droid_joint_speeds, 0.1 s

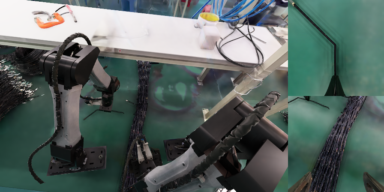R joints 118 100 38 -42 37 114, 3 -22 138, 63 11 -77, 17 -99 -1, 86. L joints -20 128 54 -20 -13 -103, 285 166 22, 1 24 -97, 99 -13 -2, 2. Camera -76 11 714, 53 -11 -84, -11 -99 6

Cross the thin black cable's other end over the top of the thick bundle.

[0.00, 0.00, 0.00, 0.00, 0.00, 0.00, 0.08, -0.50, -0.63, -0.04, -0.56, -0.40, 0.26, 1.00]
